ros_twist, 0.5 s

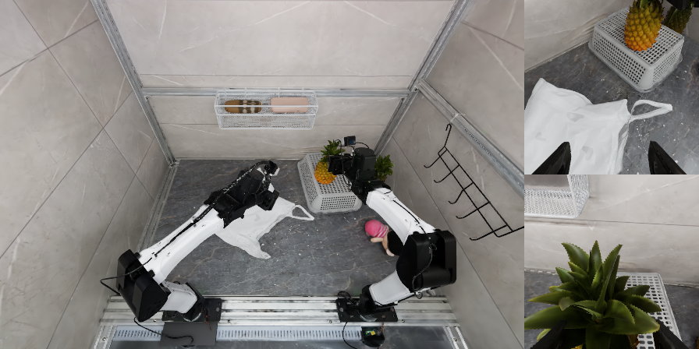R 499 -244 281, 93 12 -34, 12 -99 0, 69. L 327 35 286, 64 -50 -58, -62 -79 -1, 62. Camera -120 68 897, 65 0 -76, 0 -100 1

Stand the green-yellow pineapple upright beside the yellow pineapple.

right_twist: {linear: {x: -0.078, y: -0.176, z: 0.013}, angular: {x: 0.00, y: -0.02, z: -0.37}}
right_gripper: {position: 0.093}
left_twist: {linear: {x: 0.000, y: 0.000, z: 0.000}, angular: {x: 0.00, y: 0.00, z: 0.00}}
left_gripper: {position: 0.062}
